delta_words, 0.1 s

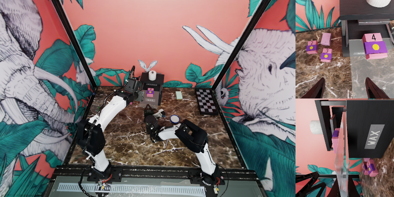R 9 713 524, -8 1 100, 1 100 -1, 8. L -69 641 571, 14 70 71, 98 -1 -18, 70. Camera 863, 1 77 64, 100 -1 0

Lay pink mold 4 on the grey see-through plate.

R right 3 up 1 away 10 tipaway 0 close 3 L left 57 up 3 near 8 tipaway 1 cw 12 open 1
